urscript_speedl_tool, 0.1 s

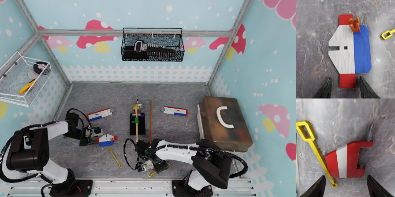R 70 862 237, 16 98 9, -40 -1 92, 68. L -309 865 372, 57 82 11, 17 2 -99, 45. Camera 883, 1 78 63, 100 -1 0

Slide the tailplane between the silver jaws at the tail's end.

speedl(in_tool([0.002, 0.003, -0.004, 0.00, 0.00, 0.00]), a=5) # right
rq_move(79) # right
speedl(in_tool([-0.002, -0.006, -0.001, 0.00, 0.00, 0.00]), a=5) # left
rq_move(138) # left
